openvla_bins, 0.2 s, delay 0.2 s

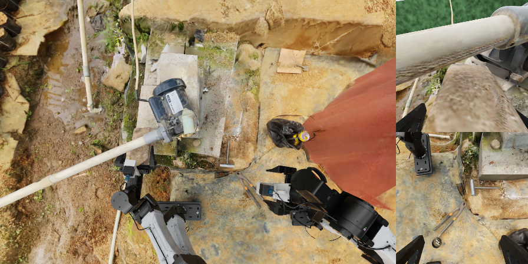R 232 177 637, -48 5 88, 15 -98 13, 94. L -218 58 718, 9 -99 12, 99 11 9, 94. Camera 945, -2 -8 -100

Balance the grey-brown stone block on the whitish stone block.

128 128 128 128 128 128 254 134 137 129 126 131 132 255
